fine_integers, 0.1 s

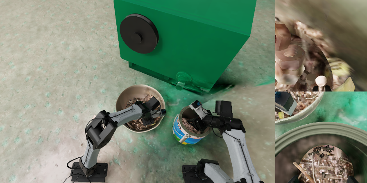R 251 -259 188, 44 43 -79, 66 -75 -4, 61. L 296 -30 47, 16 -25 -96, -97 -23 -10, 10. Camera -81 43 974, 54 1 -84, 2 -100 0
25146,-25869,18768,-25722,-9543,-8648,6106,29593,-2983,4668,23540,-18813,4273,1007

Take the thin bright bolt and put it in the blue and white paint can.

25301,-22015,23796,-23291,-10612,-10020,6790,27754,-3080,11500,24018,-13572,3136,0
